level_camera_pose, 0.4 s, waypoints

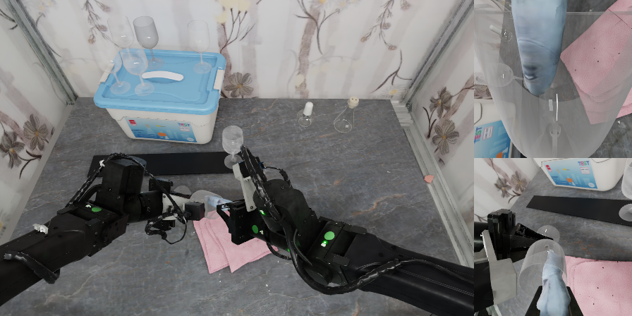R -26 547 264, -67 52 53, 74 46 49, 21. L -115 604 315, 62 64 46, -5 62 -78, 7. Camera 712, -1 81 58, 100 1 0
R493637316433552553574546549021 L471651329562564546495562422007

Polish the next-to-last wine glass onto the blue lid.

R499638321437553556541461582000 L471652328562564546494561421000
